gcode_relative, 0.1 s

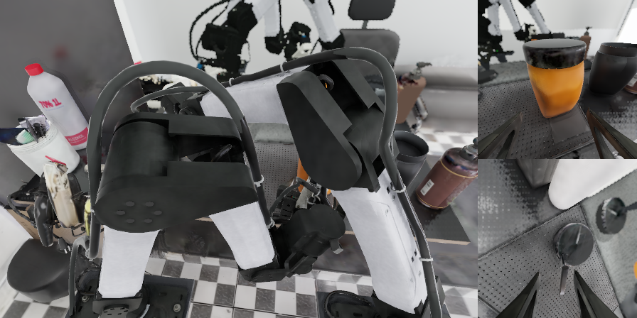R 351 141 67, 46 10 -88, 80 -49 35, 46. L 243 -112 87, 94 -28 -18, -29 -96 -3, 91. Camera -105 -2 539, 69 10 -72, 10 -99 -4

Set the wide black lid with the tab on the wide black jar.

T1 G91 G1 X0.9 Y0.2 Z-1.8 A-0.1 B0.2 C0.3 S46.1
T2 G91 G1 X0.0 Y0.0 Z0.0 A0.0 B0.0 C0.0 S91.8
